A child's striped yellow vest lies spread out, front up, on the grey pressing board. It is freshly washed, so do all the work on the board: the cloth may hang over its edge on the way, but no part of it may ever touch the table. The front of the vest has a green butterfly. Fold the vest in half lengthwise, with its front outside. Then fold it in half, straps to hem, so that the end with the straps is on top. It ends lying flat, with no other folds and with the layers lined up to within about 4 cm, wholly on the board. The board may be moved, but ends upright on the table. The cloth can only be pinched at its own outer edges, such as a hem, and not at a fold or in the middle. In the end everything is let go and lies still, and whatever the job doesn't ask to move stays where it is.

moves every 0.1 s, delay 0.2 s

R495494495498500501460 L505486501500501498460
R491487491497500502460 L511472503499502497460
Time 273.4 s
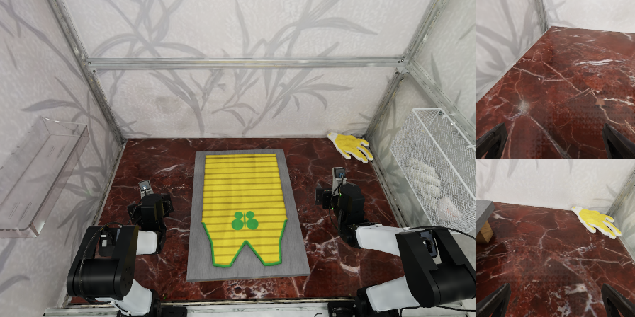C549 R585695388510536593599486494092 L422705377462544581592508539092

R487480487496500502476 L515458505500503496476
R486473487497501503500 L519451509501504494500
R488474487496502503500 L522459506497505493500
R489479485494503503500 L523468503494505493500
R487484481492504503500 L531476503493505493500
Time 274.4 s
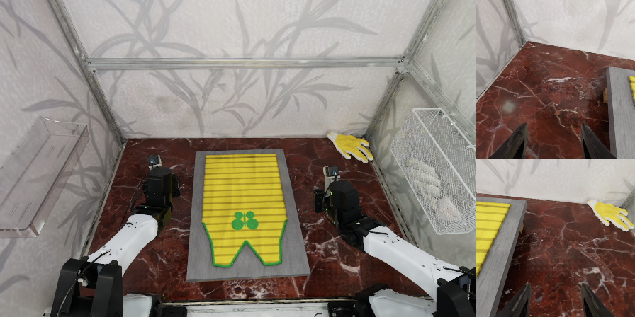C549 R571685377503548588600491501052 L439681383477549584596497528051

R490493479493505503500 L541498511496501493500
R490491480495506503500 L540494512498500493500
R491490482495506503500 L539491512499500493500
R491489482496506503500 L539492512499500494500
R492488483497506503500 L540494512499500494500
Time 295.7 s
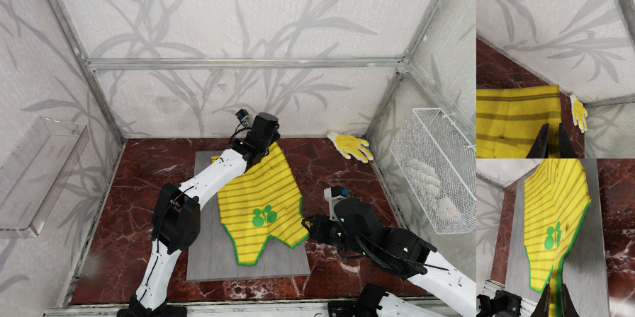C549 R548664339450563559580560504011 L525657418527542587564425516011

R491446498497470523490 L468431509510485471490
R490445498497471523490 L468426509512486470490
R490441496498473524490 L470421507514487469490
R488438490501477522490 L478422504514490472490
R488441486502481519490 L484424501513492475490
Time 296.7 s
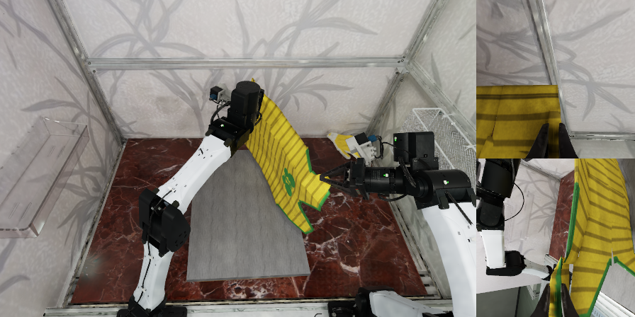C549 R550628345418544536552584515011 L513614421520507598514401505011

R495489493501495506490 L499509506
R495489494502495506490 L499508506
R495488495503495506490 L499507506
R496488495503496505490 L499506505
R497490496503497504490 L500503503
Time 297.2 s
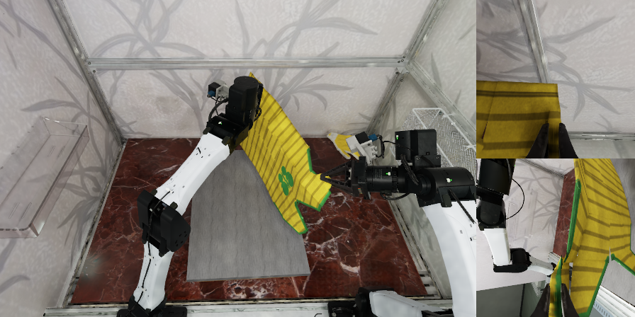C549 R550628344416544533550585514011 L513614422520508598512401506011

R498492498503498503490
R498495499503498502490 L501498499
R499497500 L501498499
hold
hold
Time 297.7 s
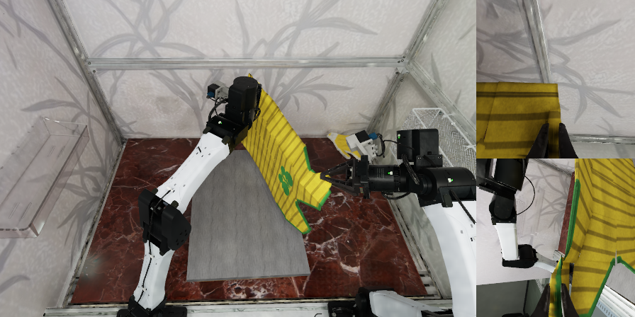C549 R548625343413539531546587516011 L512616423519509598511401507011

hold
hold
hold
R490511495501500497490 L489508494498500505490
R480520490502500495490 L478517489496500510490
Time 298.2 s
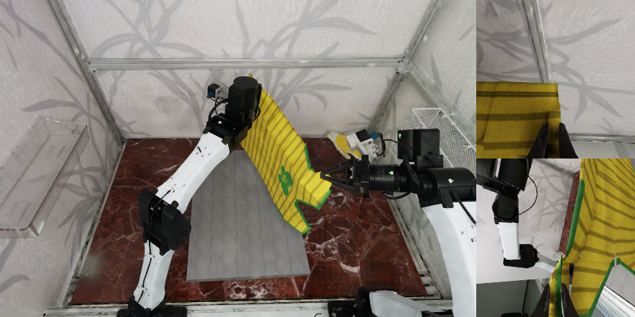C549 R548625343413538531545587518011 L512616423520509598511401507011

R481520491501501495490 L477517488496500510490
R481520495501504494490 L470507483497500513490
R481522501502506494490 L467499479498500515490
R483523504500506494490 L472498479498500514490
R482523504501507494490 L469504479496500515490
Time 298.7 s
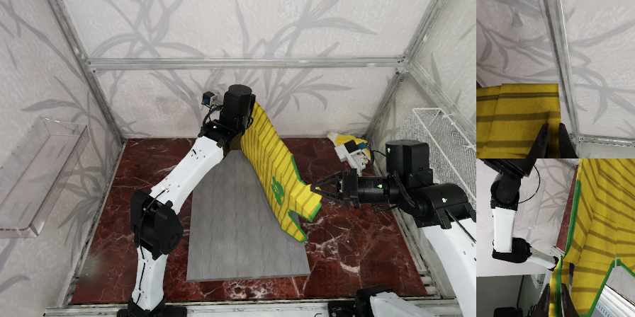C549 R540631336413541527548585524011 L505626420518520596523404516011

R480521504502507494490 L467512479495501517490
R480523502502506494490 L468518480494501517490
R478523501502507494490 L466519478494501517490
R476523502503509494490 L466517477495501516490
R474524500504508494490 L466518476495501515490
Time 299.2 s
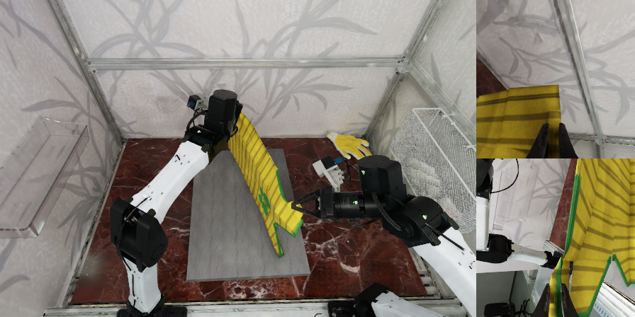C549 R531640331416547526553581525011 L494631415514530594538411523011

R473524501504509494490 L464517476495501514490
R473523503505510494490 L463517477496501514490
R472523503505510494490 L464517477496502514490
R471528503505510493490 L467520478495502514490
R472531504506510492490 L471522479495502515490
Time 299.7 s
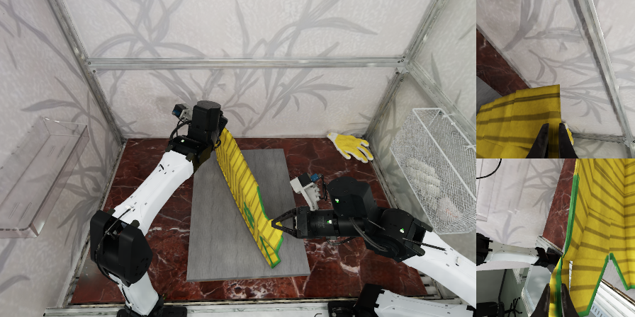C549 R519649323419553525559575530011 L481640407509540591552420530011

R475529504506510492490 L475524480495502515490
R482534508507509490490 L483532484493502518490
R488540510509509489490 L489537488492502520490
R494535511508508490490 L493531491494501518490
R505532514508507489490 L505532497494500517490
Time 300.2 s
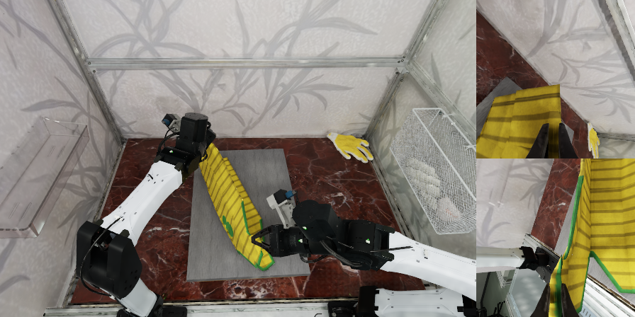C549 R509661320426560529567566533011 L473650402504548588564431535011

R514526518509506489490 L516533504494499516490
R519526519510504489490 L524535508493500516490
R523528519510503487490 L528532510494500515490
R525526519510503487490 L526525510496499514490
R526525519510503486490 L526523511498498513490
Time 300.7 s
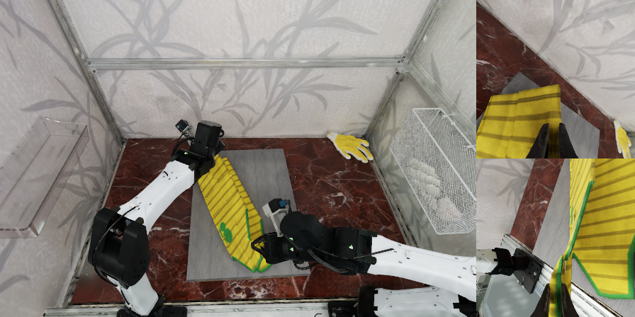C549 R512673322435568534576555535011 L479664405497556583574446539011

R527528518511503484490 L525527510498498513490
R528532517511502482490 L523532509497498513490
R528534516511502481490 L521534508497498512490
R527535515511503480490 L518535507497498512490
R524534514511503481490 L514534505498498511490
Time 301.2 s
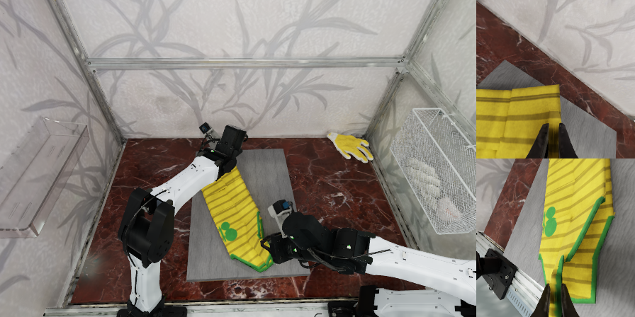C549 R519681327443572540581542540011 L490674411492558581580455540011

R521532513510503482490 L511531503498498510490
R516525512508503486490 L506520501499498508490
R512521511508503488490 L505514501501498507490
R510518510508503489490 L504512500501499506490
R510519509508503489490 L504513500501499506490
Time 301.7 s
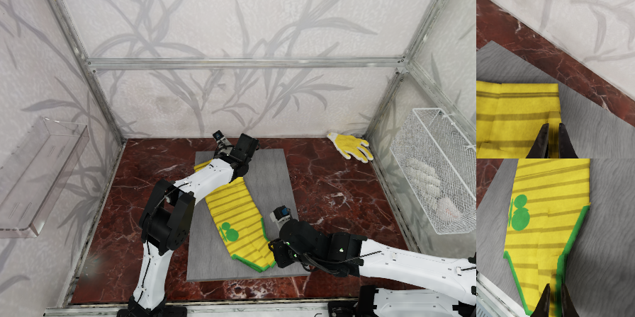C549 R525691330456577546587524543011 L496688413486562577583465543011

R510518508507503490490 L504515499501499506490
R509515507507503491490 L504513499501499506490
R509513507506503492490 L503511498501499506490
R508513507506503492490 L503510498500499506490
R509513506505503492490 L502511498500500506490
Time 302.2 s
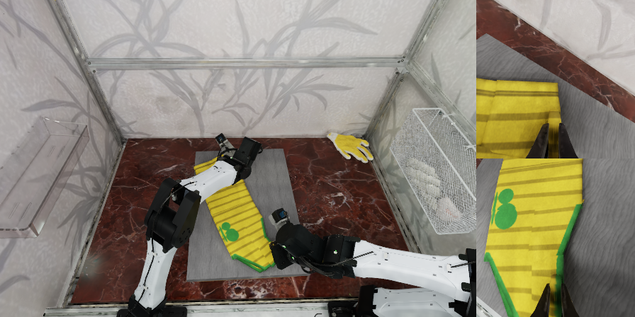C549 R526695331461578550588517544011 L497692414485562577583466544011

R509514506505503491490 L503511498500500505490
R509512505505503492490 L502508497500500505490
R509510505505503493490 L501507496500500505490
R508508504504503494490 L501505496500500505490
R508507504504503495490 L501504496500500505490
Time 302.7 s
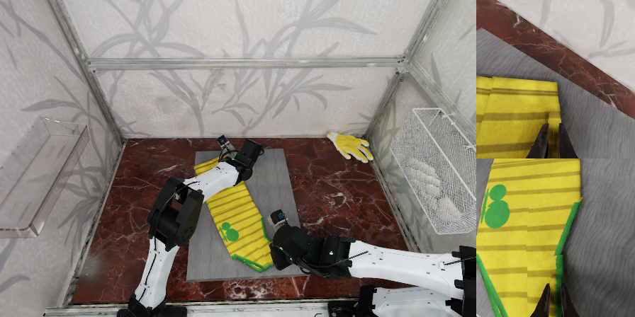C549 R527697332464578551589513544011 L497694415484562577584467544011

R508507504504502495490 L501505496500500505490
R508507504504502495490 L501505496500500505490
R507506503503502495490 L501504496500500504490
R504503503502502497490 L499503497500500503490
R503501502 L497502498
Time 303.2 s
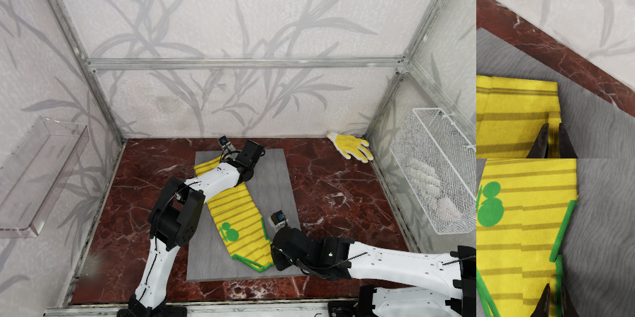C549 R528699333466578553590509543011 L498695414483561577585469543011

R502500501 L497503499
L498504499
L498504499
L498503499
L499502499
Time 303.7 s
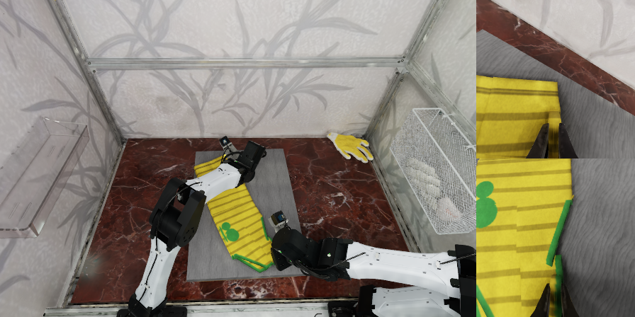C549 R528699333468577555590507543011 L498695414482560578585470543011

hold
hold
hold
R500500499499500500518 L500499500500499500518
R500500499500500500518 L500499500500500500518
R500499499500500500515 L500498500500500500515
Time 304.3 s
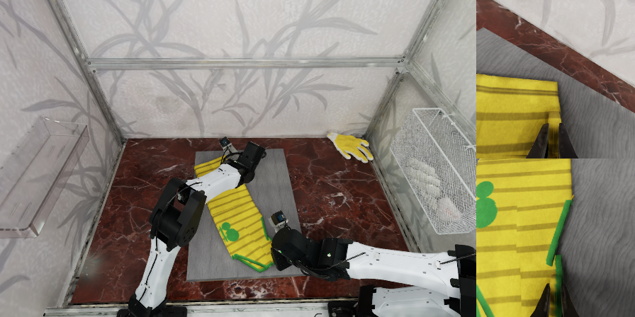C549 R528699333468577555590507543012 L498696414482561577585471543012

R500498499 L499498499
R500486499 L499487499
R500475500 L499476499
R502457502500500501512 L502460491500507502513
R504443505501500502513 L505445485502515503513
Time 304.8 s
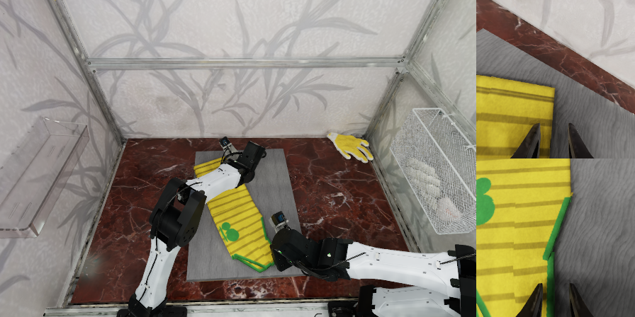C549 R530699333470579554590505543028 L498695414481561577585472544028

R513445508502498503517 L507448474503522503517
R522454509503495502511 L510453466504526503510
R520474505501494499506 L512468474504521501506
R519476506504489501500 L517478474505521501500
R518474509506484503500 L519483471505522501500
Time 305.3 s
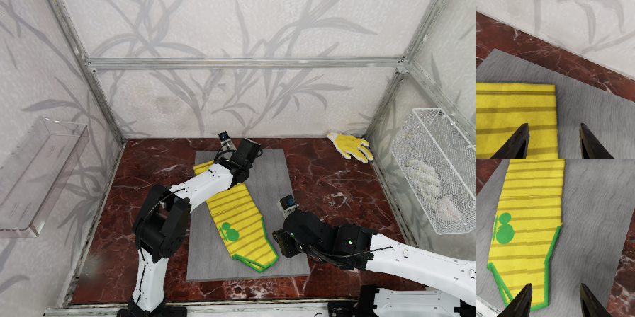C549 R533681336467575558591509542049 L497684406490561579593477529049

R517474510507485505500 L516484470504520500500
R518473509510481506500 L518474468506520499500
R516478509511477506500 L520469467508521497500
R510484507509479505500 L517474473507517497500
R508480507512477507500 L517477469506518498500
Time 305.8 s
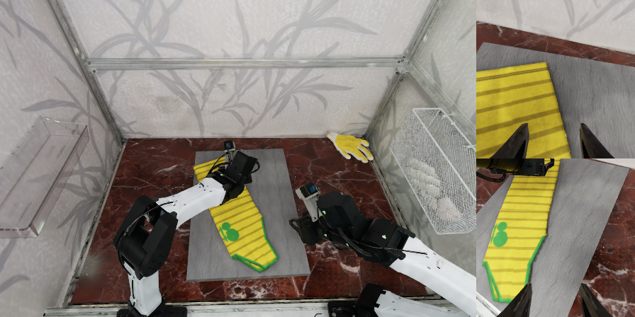C549 R544672342458569560586509550049 L500684394504561579598483508050

R505477507513473509500 L518479467506519498500
R504479507512477509500 L515482470505516498500
R502478506514475509500 L516480467505517498500
R498477503515472509500 L517479465506518498500
R503478506514475509500 L515482462505518499500
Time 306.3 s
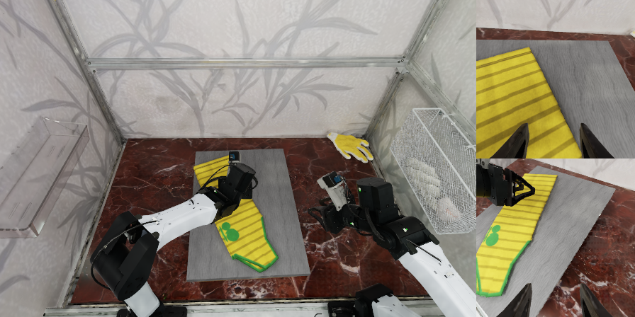C549 R555667348445560558577510563049 L503682380519560578598486487050

R502479505514478509500 L516482459505519499500
R498479502514479508500 L516483459505519499500
R499478501514481508500 L516486456504519499500
R500477501514483507500 L516489454504519499500
R501479502512485507500 L515491453504519499500
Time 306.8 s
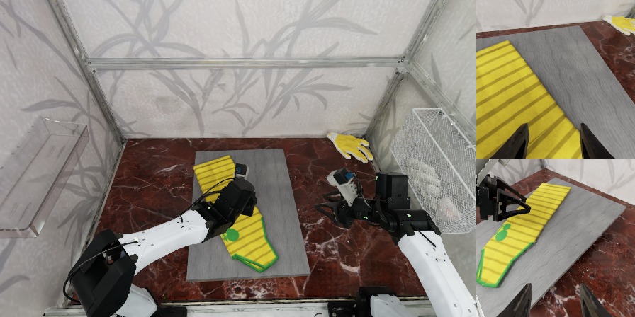C549 R560666353432550553565510575049 L507680364532559574594490467050

R500482501510486506500 L514494453504519500500
R498484499508489506500 L511492467503514499500
R498484498508489505500 L511494468503513499500
R499484498508490505500 L510497464502514499500
R502485501507491506500 L511501455502516500500
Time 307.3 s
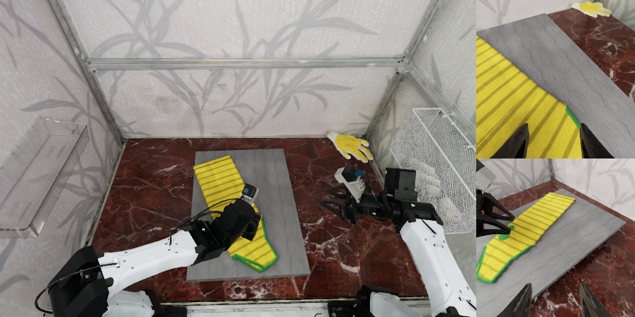C549 R562665355426545550558507581049 L511681350544558569586494450050

R500486500506492505500 L509497466502513499500
R499486499506492505500 L508498468502512499500
R499485498506493505500 L508502466502512499500
R500485499506493506500 L508505460502514499500
R499486499505494506500 L507500468502511498500
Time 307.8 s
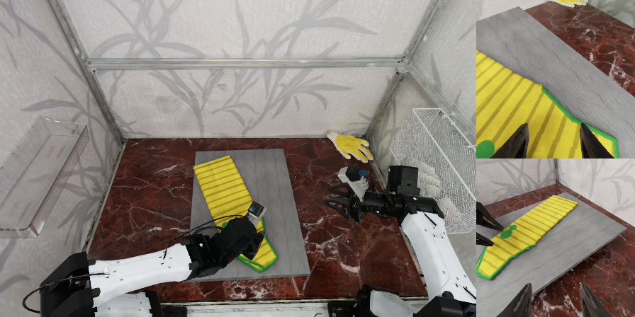C549 R564664356422541547553504585049 L515685335553560560576498435050

R498487499504494505500 L507496476503508497500
R497486498504495505500 L507494480503506496500
R498486498504496505500 L507496480503506496500
R498487498504496505500 L505495483502505496500
R497487498503496505500 L505493487502504495500
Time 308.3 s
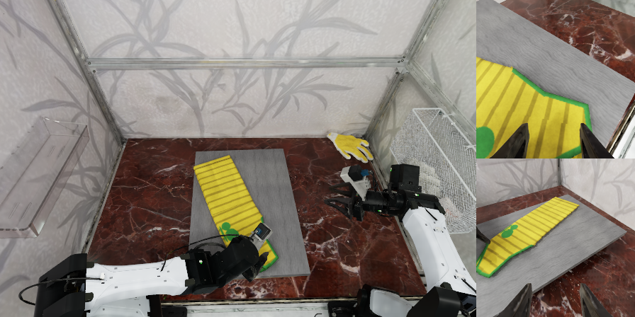C549 R565664356421540546551503586049 L517689323558562553567501426050

R497487499503496505500 L505491490502503495500
R497487499503497505500 L505491491501503495500
R498489499503497504500 L505491491501503495500
R498493499502498503500 L505492491501503495500
R499495499 L505493490501503495500
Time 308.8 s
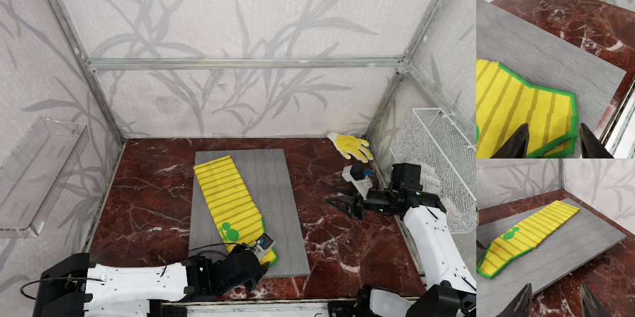C549 R565662356419537545549503587049 L518690319559562551564503423050

L504491493501502495500
L504490496501501494500
L503489498501501494500
L503489498501500494500
L503489498500501494500
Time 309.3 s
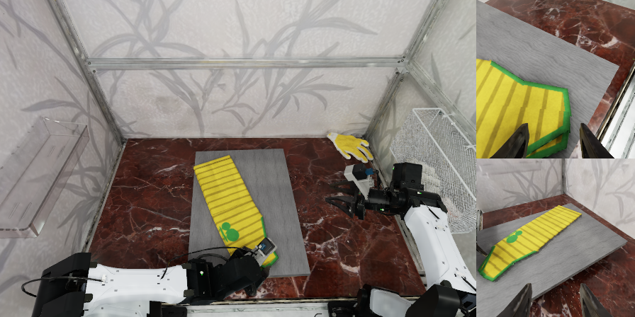C549 R565660356417534544548503588049 L518691317560562550562503422050

L504488498500501494500
L503490499500500495500
L503494499500500497500
L502498499
hold
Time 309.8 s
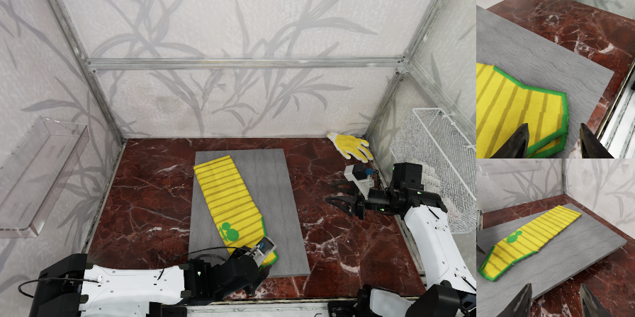C549 R565660356417534544548503588049 L518689317563559551562502422050

hold
hold
L510501505499498500483
L518502509499496500483
L521502511500496500489
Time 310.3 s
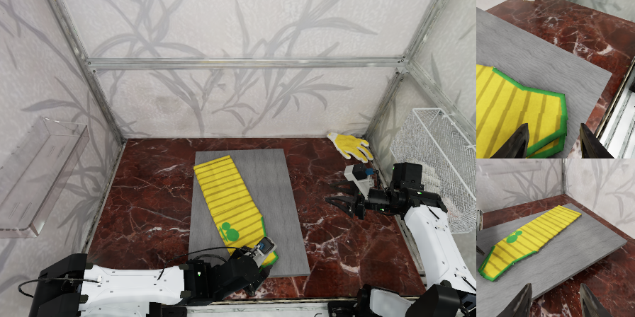C549 R565660356417534544548503588049 L519689317563558551562501421046

L520501511500496498500
L516499511501496496500
L514500510501496497500
L512500509501496497500
L509500508501497497500
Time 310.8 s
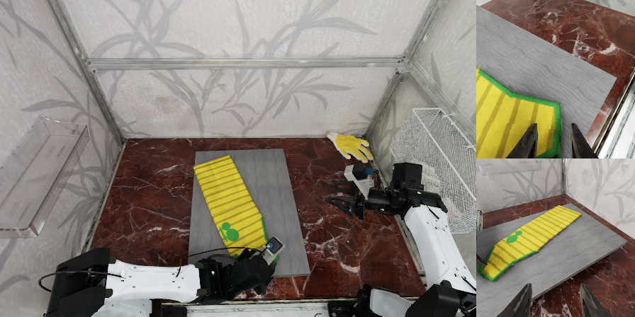C549 R565660356417534544548503588049 L524693319561560551563502423033

L507500507501497497500
L505502506501497498500
L503507506
L501509505
L500508505
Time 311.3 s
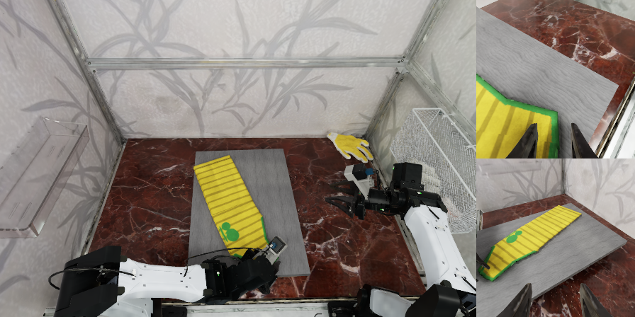C549 R565660356417535544548503588049 L527694320562558553565501424033

L498507504
L498506504
L498506504
L497506503
L497506503
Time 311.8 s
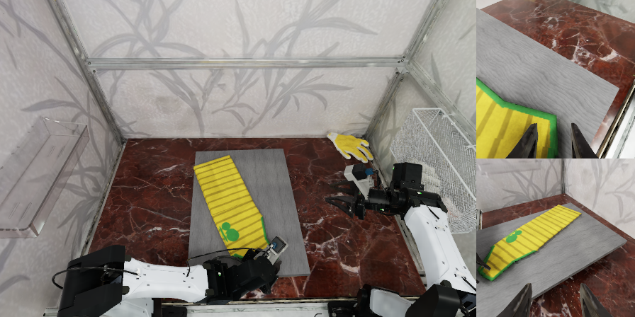C549 R565660356417535544548503588049 L528694320562557553565500424033

L498504503
L498503502
L499501502
hold
hold
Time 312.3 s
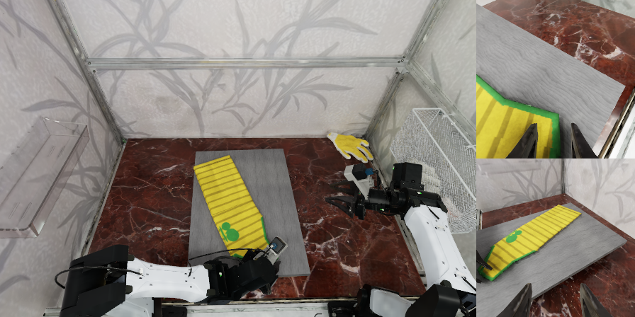C549 R565660356417535544548503588049 L527696320561558554566501425033

hold
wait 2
L500504500
L500507501
L500507501499501500468
L500504501500501500468
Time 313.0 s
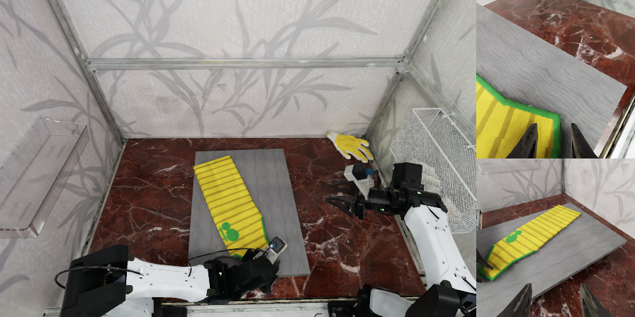C549 R565660356417535544548503588049 L527697321560558554566501425033

L501500499500501499486
L502500498500502499489
L501501498500502500489
L502500498500502500489
L501492498493501496490
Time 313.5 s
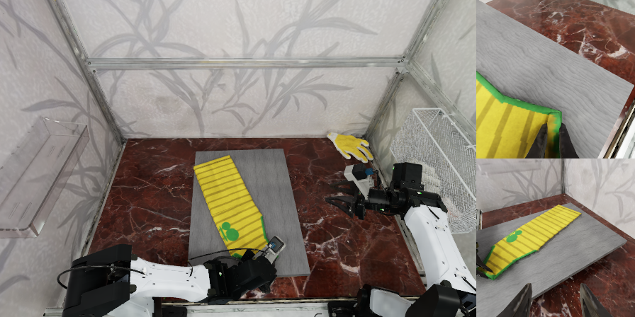C549 R565660356417535544548503588049 L526698322560558555567501426012

L501485498486501492490
L499467501480502488490
L498450504478502486490
L501455501483502489490
L503472494489503493490
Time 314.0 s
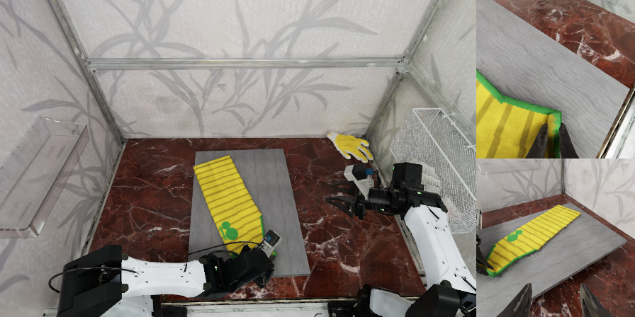C549 R565660356417535544548503588049 L525692324565560547567485427012

L502494489493504499490
L500502490495504501490
L501498493497503500490
L502496494498502500490
L502495496
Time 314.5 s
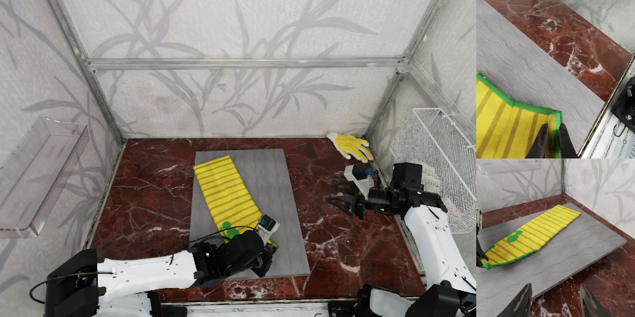C549 R565660356417535544548503588049 L525686324569560541565476428012

L502493498
L502492500
L502493500
L501495500
L501496500
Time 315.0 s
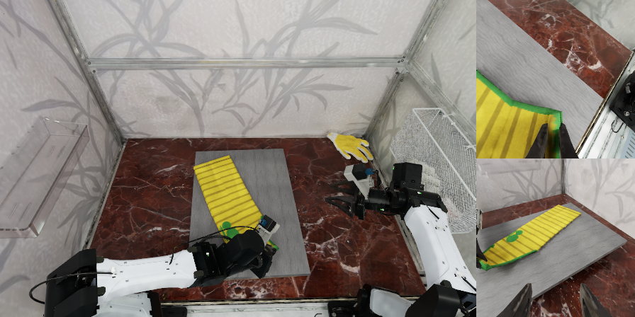C549 R565660356417535544548503588049 L525686323568561540565475428012

L501498500
hold
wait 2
L501487499493502496490
L501475499486504493490
L502463497480506490490
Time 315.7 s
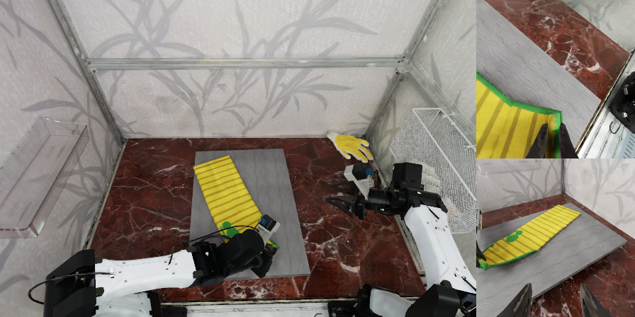C549 R565660356417535544548503588049 L525685323569560540565474428012

L501460496477507489490
L501459489475508490490
L501458485473509491490
L502449482475508492490
L502442482476506493490
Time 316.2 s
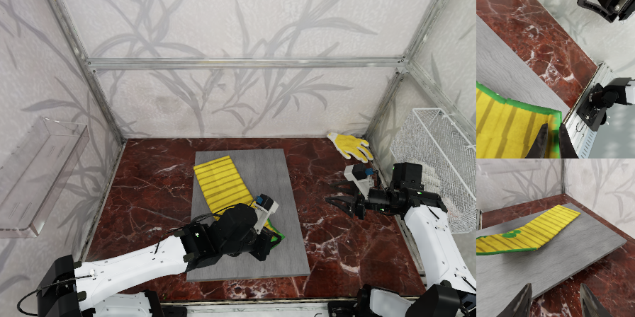C549 R565660356417535544548503588049 L527665324580555523555448434012

L502441481477504494490
L502445483477503496490
L501463488474502497490
L501476492472501497490
L493498509473501497490
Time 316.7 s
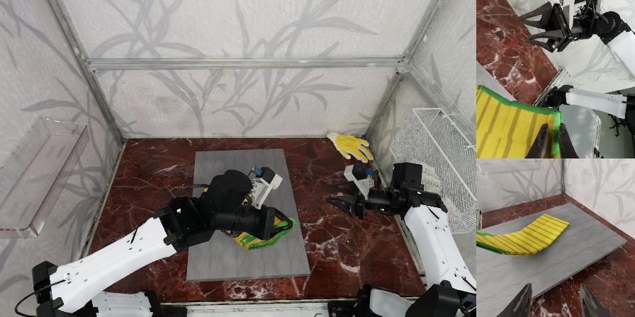C549 R565660356417535544548503588049 L529634319590543509541427445012

L488510523475502497490
L486514529480503497490
L487518529484505497490
L488520527487507496490
L487519529489507496490
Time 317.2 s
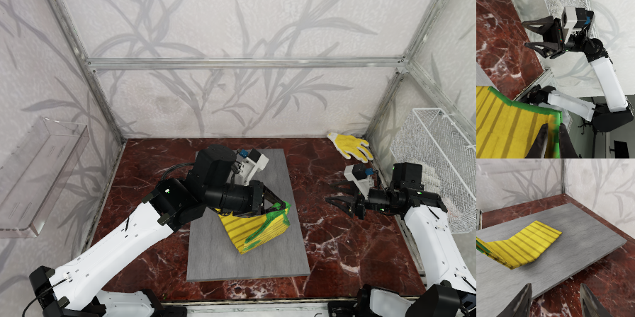C549 R565660356417535544548503588049 L524631327592539503537414466012

L486519532492507496490
L485520532494508496490
L484520533496508496490
L489514522498508496490
L488513521499507496490
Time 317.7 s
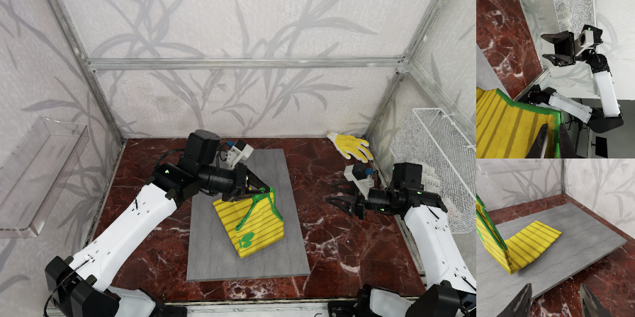C549 R565660356417535544548503588049 L517637342594535498534409477012

L486513523499507496490
L482516531499506496490
L486516525498505497490
L487520522498506496490
L486520521499506496490
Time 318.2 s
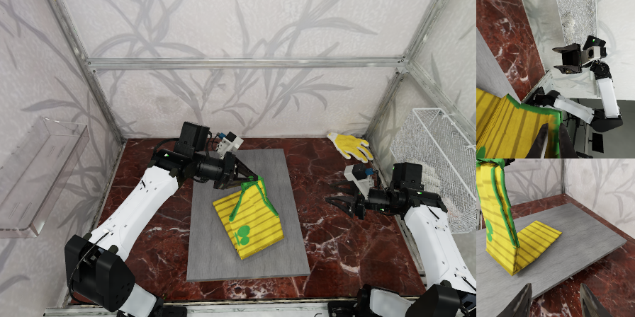C549 R565660356417535544548503588049 L511642354594533495531407478012

L482522529499506495490
L481528532499505495490
L481532529498505494490
L482533525498506494490
L483532524499506493490
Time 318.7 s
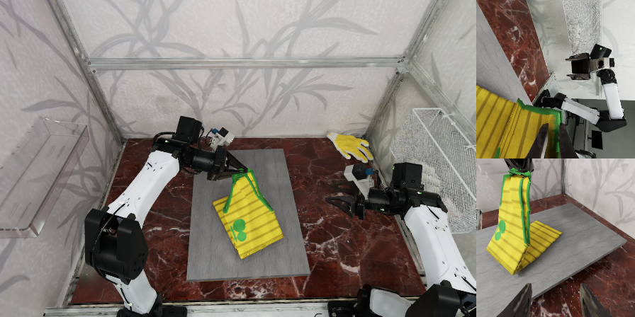C549 R565660356417535544548503588049 L504651367595530492528407477012

L483532525500505493490
L484531521499504493490
L485534518499504493490
L486536517499504492490
L488534514499504492490
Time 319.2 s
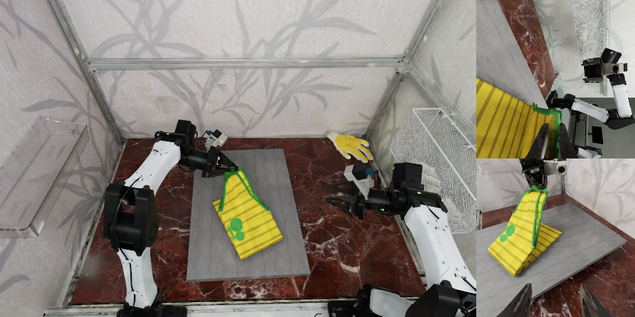C549 R565660356417535544548503588049 L498664378595528489525406475012

L489534511498503493490
L490530508499502493490
L491525506499501493490
L493517504498501493490
L494516503498500493490
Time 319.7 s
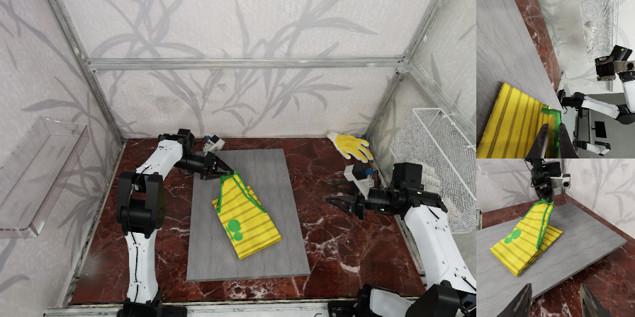C549 R565660356417535544548503588049 L496676384596526486521407471012

L494515502497500493490
L494516502497500494490
L494519502495499494490
L494518502495499495490
L494515502495499494490
